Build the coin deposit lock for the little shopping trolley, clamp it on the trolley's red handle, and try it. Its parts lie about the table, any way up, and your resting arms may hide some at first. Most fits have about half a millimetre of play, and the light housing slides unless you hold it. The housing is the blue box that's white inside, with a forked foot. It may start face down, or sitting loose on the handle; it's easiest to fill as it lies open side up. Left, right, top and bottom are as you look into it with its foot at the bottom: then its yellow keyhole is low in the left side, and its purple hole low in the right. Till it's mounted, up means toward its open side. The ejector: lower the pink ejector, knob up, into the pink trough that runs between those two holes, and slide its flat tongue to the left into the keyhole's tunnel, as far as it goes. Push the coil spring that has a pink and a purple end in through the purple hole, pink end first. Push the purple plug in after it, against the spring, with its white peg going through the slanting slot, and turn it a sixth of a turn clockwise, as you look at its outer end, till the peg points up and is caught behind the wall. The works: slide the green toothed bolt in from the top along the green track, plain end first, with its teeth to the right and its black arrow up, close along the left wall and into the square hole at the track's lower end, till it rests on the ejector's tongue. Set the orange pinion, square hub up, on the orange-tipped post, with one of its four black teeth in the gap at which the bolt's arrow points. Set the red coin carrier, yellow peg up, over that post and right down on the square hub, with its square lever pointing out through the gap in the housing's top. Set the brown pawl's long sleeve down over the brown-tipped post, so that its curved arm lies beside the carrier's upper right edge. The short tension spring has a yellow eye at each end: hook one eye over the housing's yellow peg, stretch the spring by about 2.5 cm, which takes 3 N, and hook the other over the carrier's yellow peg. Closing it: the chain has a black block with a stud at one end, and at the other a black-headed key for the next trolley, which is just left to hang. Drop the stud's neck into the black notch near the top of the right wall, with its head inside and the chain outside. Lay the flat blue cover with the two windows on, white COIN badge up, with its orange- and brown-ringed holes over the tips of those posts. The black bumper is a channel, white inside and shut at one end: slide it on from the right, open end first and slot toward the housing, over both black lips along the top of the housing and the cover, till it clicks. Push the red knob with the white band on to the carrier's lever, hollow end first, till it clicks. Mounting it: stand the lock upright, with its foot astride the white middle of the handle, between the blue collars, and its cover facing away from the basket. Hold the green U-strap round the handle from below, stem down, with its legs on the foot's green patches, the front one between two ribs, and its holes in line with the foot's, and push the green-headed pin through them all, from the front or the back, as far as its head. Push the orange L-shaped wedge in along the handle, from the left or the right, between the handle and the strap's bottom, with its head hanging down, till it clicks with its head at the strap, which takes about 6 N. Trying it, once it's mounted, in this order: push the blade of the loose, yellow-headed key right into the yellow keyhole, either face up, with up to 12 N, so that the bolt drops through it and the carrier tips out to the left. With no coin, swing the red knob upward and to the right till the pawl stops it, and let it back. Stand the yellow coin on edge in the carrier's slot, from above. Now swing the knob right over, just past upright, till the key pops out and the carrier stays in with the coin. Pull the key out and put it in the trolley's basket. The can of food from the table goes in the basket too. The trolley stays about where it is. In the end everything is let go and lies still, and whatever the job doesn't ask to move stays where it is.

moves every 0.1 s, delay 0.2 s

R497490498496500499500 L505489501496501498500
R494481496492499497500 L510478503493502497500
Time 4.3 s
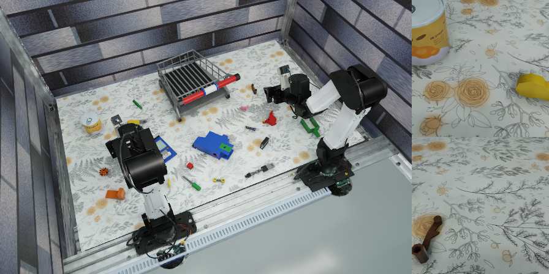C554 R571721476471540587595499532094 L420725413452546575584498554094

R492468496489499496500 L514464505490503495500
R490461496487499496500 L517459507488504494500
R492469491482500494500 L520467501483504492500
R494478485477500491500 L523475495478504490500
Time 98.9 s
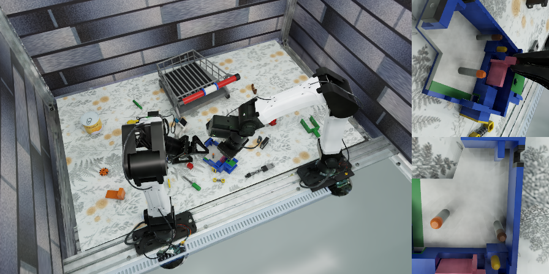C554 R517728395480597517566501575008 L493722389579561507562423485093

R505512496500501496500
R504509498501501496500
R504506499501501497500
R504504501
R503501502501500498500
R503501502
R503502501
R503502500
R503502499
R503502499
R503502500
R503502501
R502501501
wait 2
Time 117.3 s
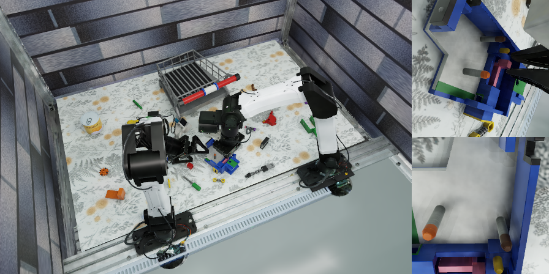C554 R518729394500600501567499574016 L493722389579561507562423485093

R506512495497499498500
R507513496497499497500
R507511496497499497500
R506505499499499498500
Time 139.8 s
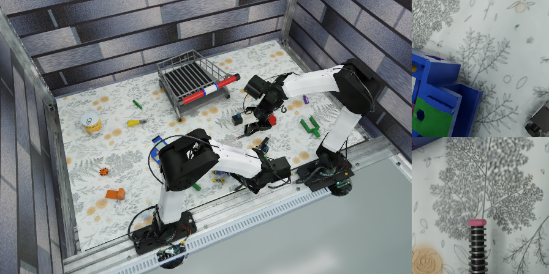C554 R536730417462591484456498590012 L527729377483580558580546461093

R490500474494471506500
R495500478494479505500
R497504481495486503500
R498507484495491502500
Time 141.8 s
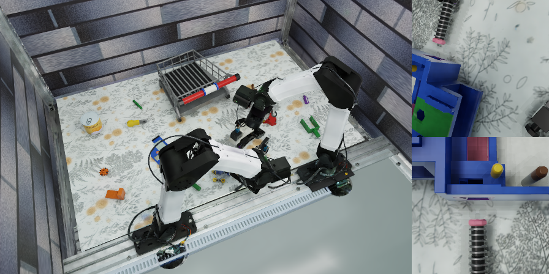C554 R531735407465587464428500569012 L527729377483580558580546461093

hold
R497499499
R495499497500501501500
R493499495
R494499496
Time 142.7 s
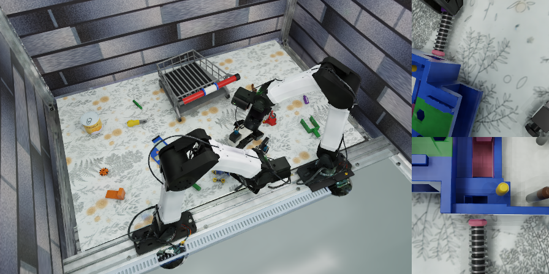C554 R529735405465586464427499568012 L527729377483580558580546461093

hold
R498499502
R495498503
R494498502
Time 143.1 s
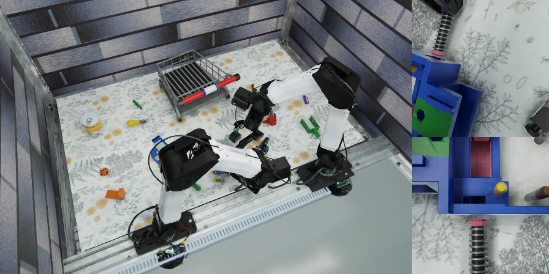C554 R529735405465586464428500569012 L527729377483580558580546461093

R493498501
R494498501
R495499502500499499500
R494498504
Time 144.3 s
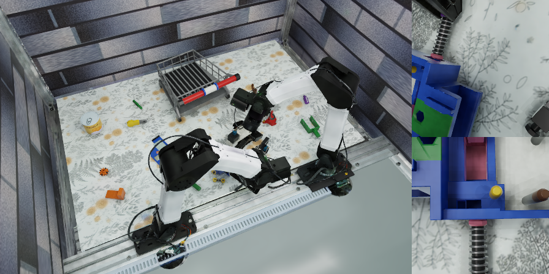C554 R529736405465586464429501570012 L527729377483580558580546461093

R495498504
R494498505
R496496503
R498494500
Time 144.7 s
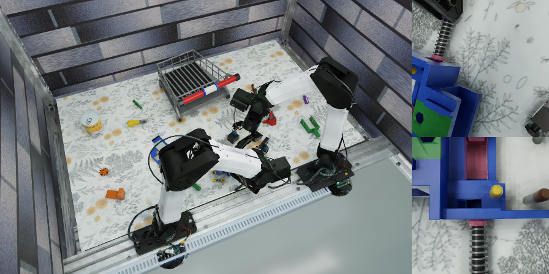C554 R528736405465586464429501570012 L527729377483580558580546461093

R499494500
R499495499
R499495499
R498495500
R499495500
R499495501
R499495501
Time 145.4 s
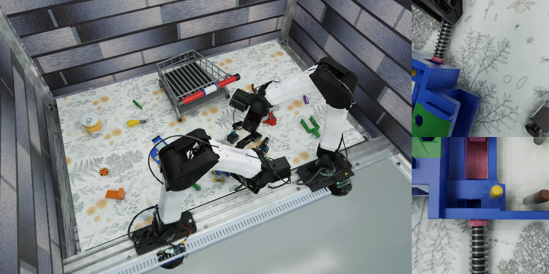C554 R528736404465586463428501570012 L527729377483580558580546461093

R499495501
R499495501
R499496502
R499498502
R499500503
R499500503
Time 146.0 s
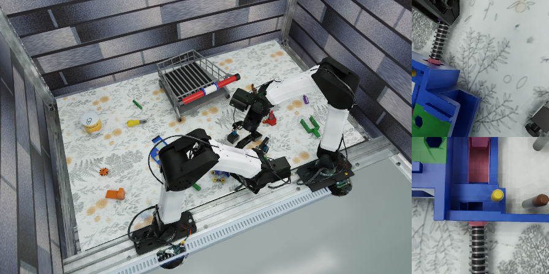C554 R528735404465586463428500569012 L527729377483580558580546461093

R499500503
R499500503
R500500502
hold
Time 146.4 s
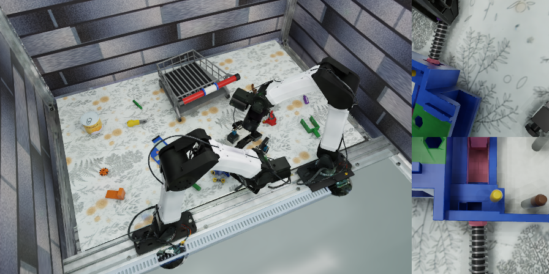C554 R528735404465586464428500570012 L527729377483580558580546461093

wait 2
R500501499500502500500
R501501499500504499500
R501501497500503500500
R503501495500501500500
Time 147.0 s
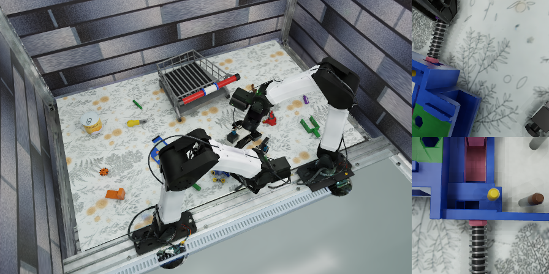C554 R528735404465587465429500570012 L527729377483580558580546461093

R504503493
R504504493499501499500
R502502496
R499499499499500499500
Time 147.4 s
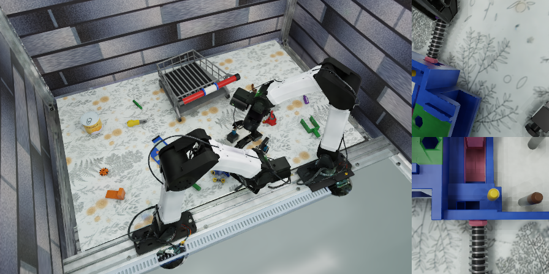C554 R528735404465587465430500571012 L527729377483580558580546461093

R499499500
R497499501
R497501501
R499505499499500499500
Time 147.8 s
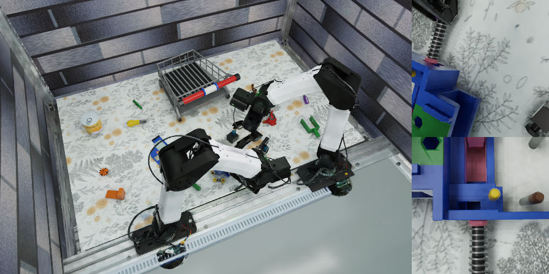C554 R528734404465587465430500572012 L527729377483580558580546461093

R501508497
R502511496
R503512496
R503513495
R504514495498500497500
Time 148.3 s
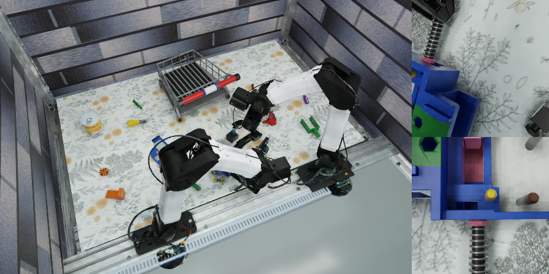C554 R527734404465587466430500572012 L527729377483580558580546461093

R503511495498500498500
R501507496
R500503497
R500501497499500499500
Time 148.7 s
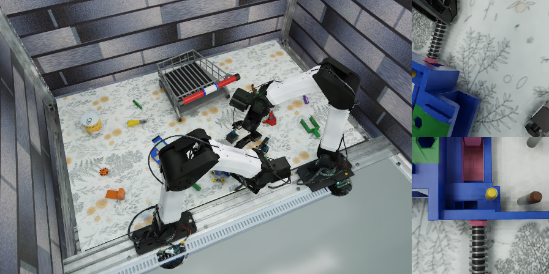C554 R527735404465587466430500572012 L527729377483580558580546461093

R498498497
R496496498500500501500
R495496499
R498499497
R500502497
R501503496
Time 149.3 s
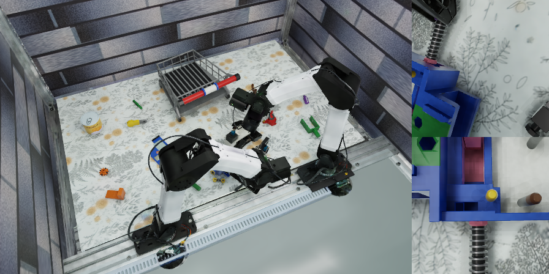C554 R527735404465587465430501572012 L527729377483580558580546461093

R501503496
R501502496
R501502497
R501502497
R501502497
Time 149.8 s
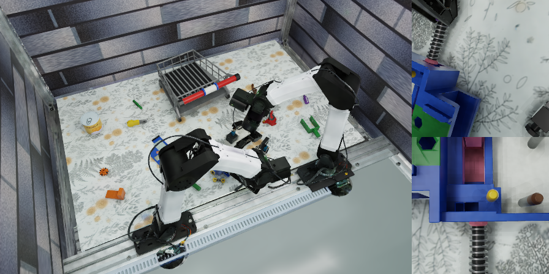C554 R527735404465587466430500572012 L527729377483580558580546461093

R501502496
R501501497
R500500498
hold
hold
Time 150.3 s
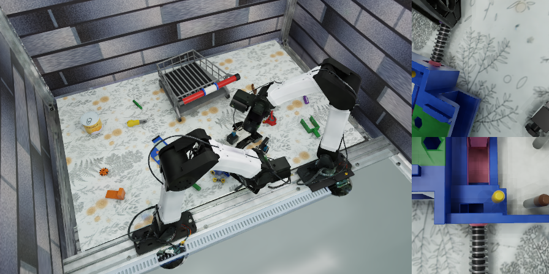C554 R528735403464587466430500572012 L527729377483580558580546461093

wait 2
R501503498499500498500
R502506498499500497500
R502507498498500497500
R500507497498500497500
R497507496499501497500
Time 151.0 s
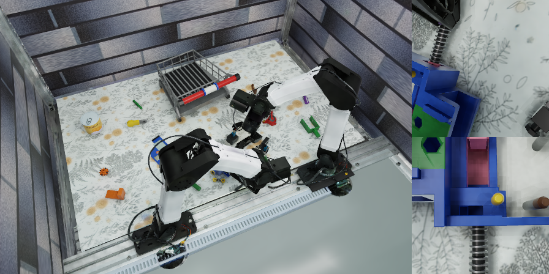C554 R527735403464587466430500572012 L527729377483580558580546461093

R496507495
R494505495
R494505496499501498500
R494504497
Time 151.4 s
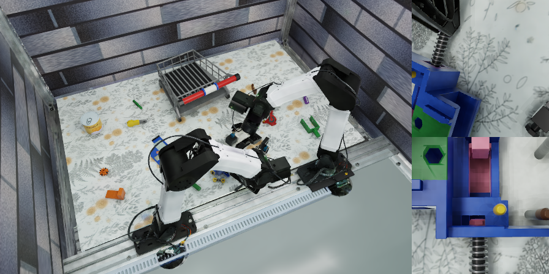C554 R526735401464587465430500572012 L527729377483580558580546461093

R493503497500500499500
R492502497
R492502497
R492501497501500500500
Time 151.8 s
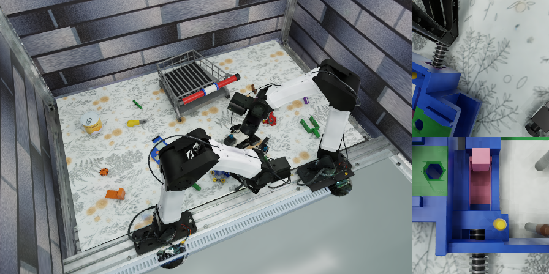C554 R525735400464587465431501572012 L527729377483580558580546461093

R491501497
R492501497
R493501499
R495501502
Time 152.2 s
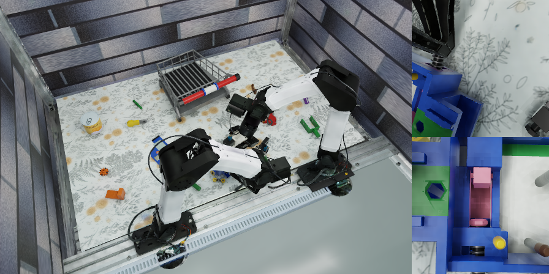C554 R524735398464586465430500572012 L527729377483580558580546461093

R496501503
R496501503
R496501503
R496501503
R497501502
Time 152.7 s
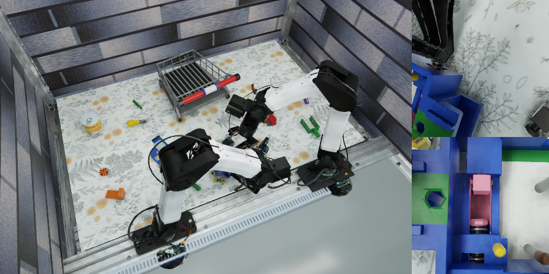C554 R523735397464587465430500572012 L527729377483580558580546461093

R499501501
hold
hold
R500501501500500500514
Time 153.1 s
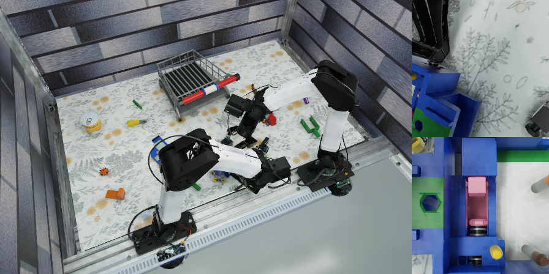C554 R522735398464587465430500572012 L527729377483580558580546461093

hold
hold
R500501500500500500491
R500501500500500500491
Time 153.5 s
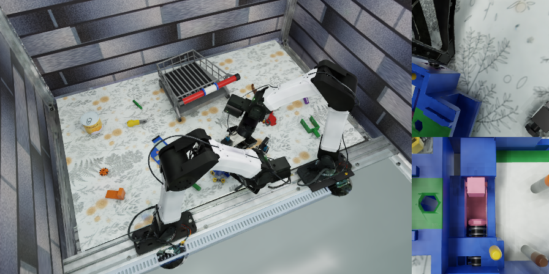C554 R522735398464587465430500572025 L527729377483580558580546461093

R500501500500500500495
hold
hold
hold
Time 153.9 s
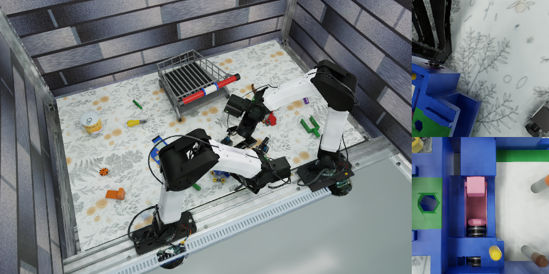C554 R522735398464587466430500572017 L527729377483580558580546461093

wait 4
R504493503500500500520 L488494492499499500460
R507486506500500500520 L477488484498498500460
R510480507500499500511 L467483476497497500460
R507480506 L475488480497497500469
R513476507501503502500 L473491479496496501478
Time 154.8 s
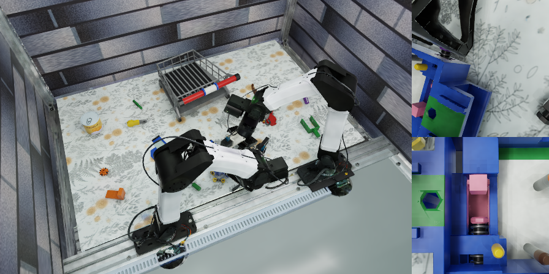C554 R523734399466587465431502572036 L522725374483580558581545462045

R521475507501507501500 L468493478494494501493
R528474508501511501500 L461490474493493501500
R525483505500509499500 L470492480495494500500
R525491505500512497500 L469492480494493500500
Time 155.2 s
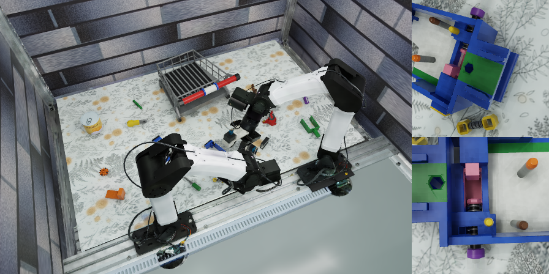C554 R526727402461587469434497575036 L514720369482582555583543463023

R525496508499514497500 L465494479493492501500
R530495511500517497500 L458491476492490501500
R522494509500513499500 L467493481494492501500
R520494509500513499500 L465494482493490500500
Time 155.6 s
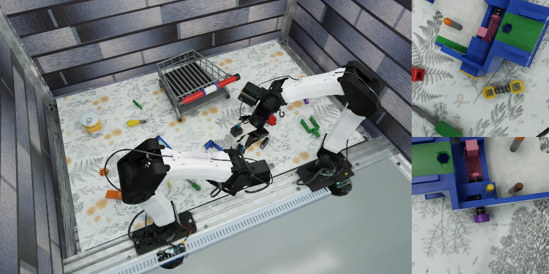C554 R533724404458587474444498583036 L505716364482584551586539467023

R521496510500515499500 L461495482492489500500
R526497513500518499500 L455492480491487498500
R529495515501520499500 L451490481490484497500
R530495517501522499500 L450491482489482496500
